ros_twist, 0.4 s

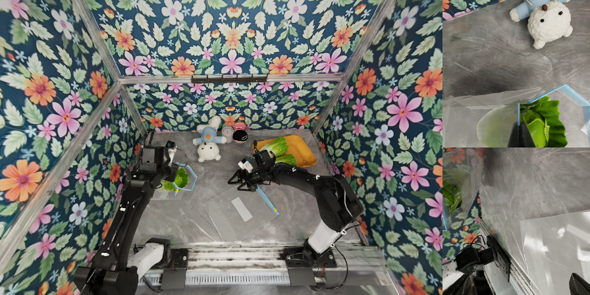R 277 -5 127, -7 83 -55, 5 -54 -84, 85. L 299 273 254, 68 -5 -73, -25 -95 -16, 1. Camera -124 52 890, 64 1 -77, 0 -100 -1

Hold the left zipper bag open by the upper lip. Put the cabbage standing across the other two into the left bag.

right_twist: {linear: {x: -0.001, y: 0.000, z: 0.000}, angular: {x: 0.00, y: 0.00, z: 0.00}}
right_gripper: {position: 0.086}
left_twist: {linear: {x: 0.003, y: -0.082, z: -0.069}, angular: {x: 0.18, y: -0.01, z: 0.04}}
left_gripper: {position: 0.000}
